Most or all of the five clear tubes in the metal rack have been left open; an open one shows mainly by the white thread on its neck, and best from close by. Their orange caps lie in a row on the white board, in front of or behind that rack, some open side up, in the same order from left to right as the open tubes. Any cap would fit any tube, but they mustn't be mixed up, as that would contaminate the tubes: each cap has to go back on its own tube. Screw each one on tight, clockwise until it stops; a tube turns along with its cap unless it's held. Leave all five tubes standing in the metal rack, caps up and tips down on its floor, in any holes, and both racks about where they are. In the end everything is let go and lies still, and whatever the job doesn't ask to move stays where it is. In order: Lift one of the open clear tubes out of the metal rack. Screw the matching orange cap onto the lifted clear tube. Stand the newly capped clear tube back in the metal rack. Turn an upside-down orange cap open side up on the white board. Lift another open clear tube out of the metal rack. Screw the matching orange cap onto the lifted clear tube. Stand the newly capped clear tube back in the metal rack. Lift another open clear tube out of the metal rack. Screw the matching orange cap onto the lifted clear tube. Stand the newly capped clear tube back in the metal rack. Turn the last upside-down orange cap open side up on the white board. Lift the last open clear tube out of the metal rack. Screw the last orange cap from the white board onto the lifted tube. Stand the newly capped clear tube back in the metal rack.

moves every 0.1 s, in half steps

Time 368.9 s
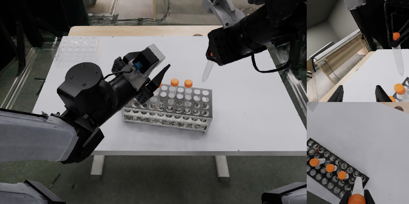C554 R532584343474582552591502542020 L505584340569494572565547441045

R516524482484516489490 L497494493
R516522482485514491490 L497496493
R517524484485514491490 L497496493
R512522484487512490490 L498496495
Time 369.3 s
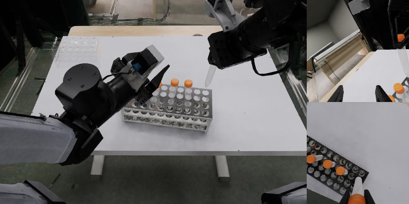C554 R534586341479585549593501537020 L505584339569494572566548441045

R510520487488510492490 L498496496
R509518490490506491490 L498498496
R508516492490506493490 L498496496
R508514494492504492490
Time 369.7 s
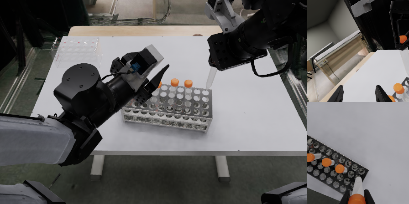C554 R534587340481586548593501536020 L504583339569493572566548441045

R506514495493504494490
R505510496494504496490
R503506497
hold
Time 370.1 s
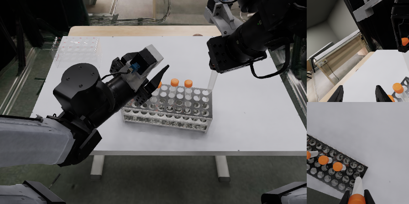C554 R535589339484588545594500534020 L504584339569494572565547441045

hold
hold
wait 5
R498504505496498502490
R495510509491498504490
